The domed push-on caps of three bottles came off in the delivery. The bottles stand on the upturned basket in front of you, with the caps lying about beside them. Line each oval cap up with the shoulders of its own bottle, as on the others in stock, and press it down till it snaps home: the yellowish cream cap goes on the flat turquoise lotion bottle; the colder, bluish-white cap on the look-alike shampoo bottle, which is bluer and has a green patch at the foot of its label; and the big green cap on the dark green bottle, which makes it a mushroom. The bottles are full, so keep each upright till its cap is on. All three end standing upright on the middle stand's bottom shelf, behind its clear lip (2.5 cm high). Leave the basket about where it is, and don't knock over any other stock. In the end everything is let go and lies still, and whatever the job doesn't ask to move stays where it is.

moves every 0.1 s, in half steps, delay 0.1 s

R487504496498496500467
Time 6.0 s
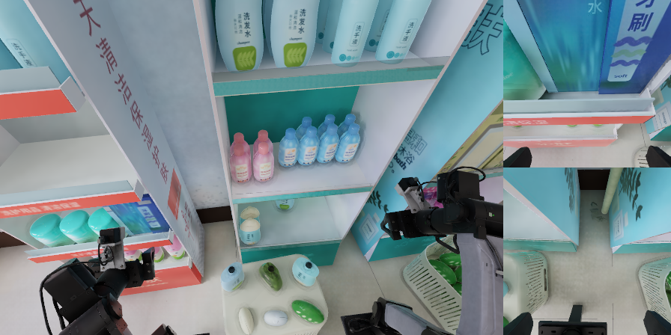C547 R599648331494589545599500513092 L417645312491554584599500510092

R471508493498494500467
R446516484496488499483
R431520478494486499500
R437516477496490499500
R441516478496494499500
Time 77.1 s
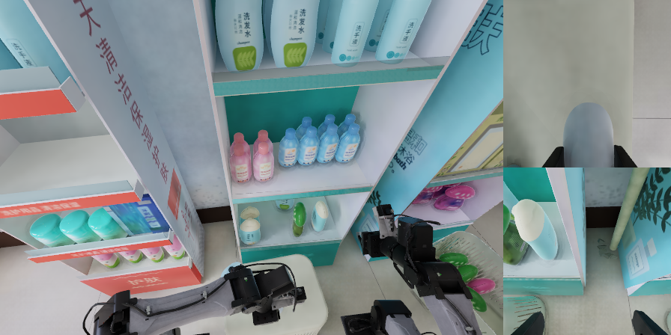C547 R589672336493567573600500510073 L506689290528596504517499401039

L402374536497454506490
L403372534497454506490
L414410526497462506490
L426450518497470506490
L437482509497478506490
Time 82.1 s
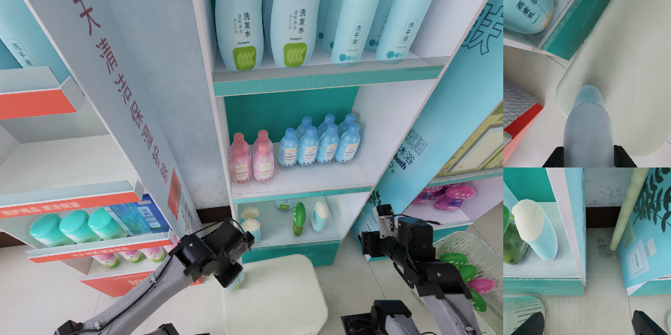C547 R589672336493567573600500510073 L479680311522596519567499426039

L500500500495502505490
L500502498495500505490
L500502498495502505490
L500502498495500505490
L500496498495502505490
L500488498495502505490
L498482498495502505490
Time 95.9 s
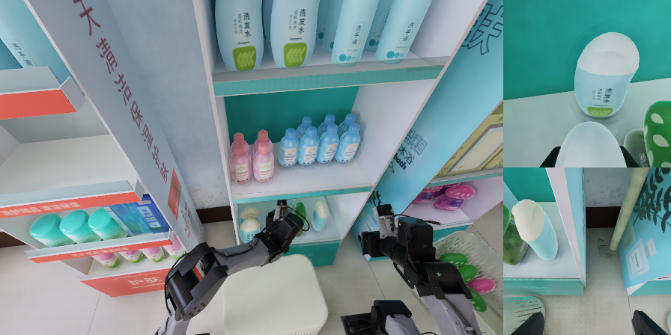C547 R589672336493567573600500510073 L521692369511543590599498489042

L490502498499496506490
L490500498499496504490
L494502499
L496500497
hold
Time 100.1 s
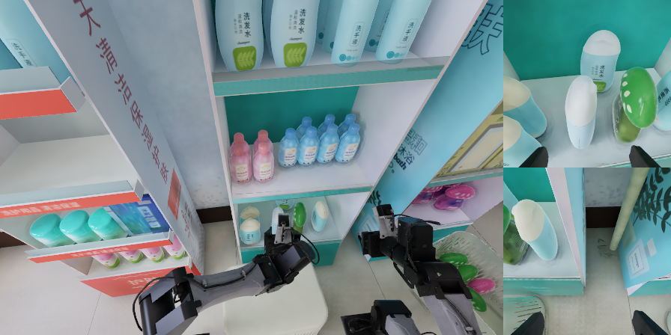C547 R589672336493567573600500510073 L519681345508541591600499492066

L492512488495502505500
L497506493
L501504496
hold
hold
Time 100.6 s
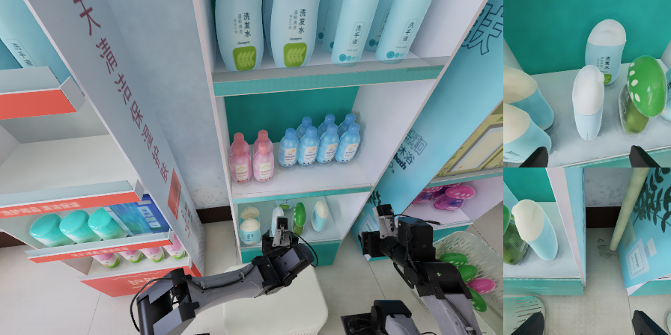C547 R589672336493567573600500510073 L517682343507543590600502491066

hold
hold
hold
hold
hold
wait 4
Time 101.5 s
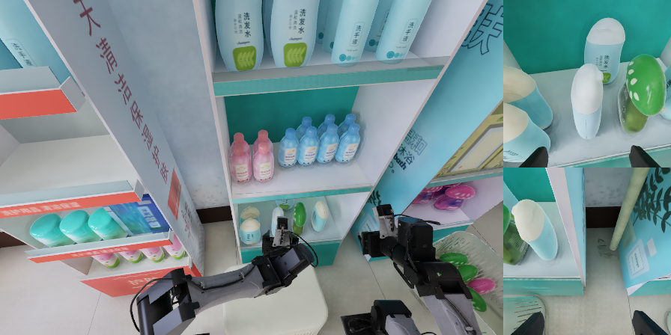C547 R589672336493567573600500510073 L517682343508543590600502491066

hold
hold
hold
hold
hold
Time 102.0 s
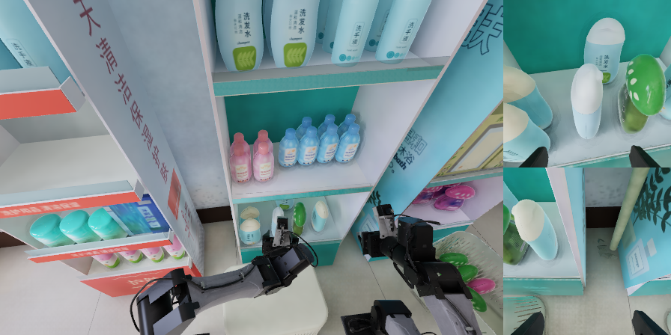C547 R589672336493567573600500510073 L517682343508543590600502491066

done
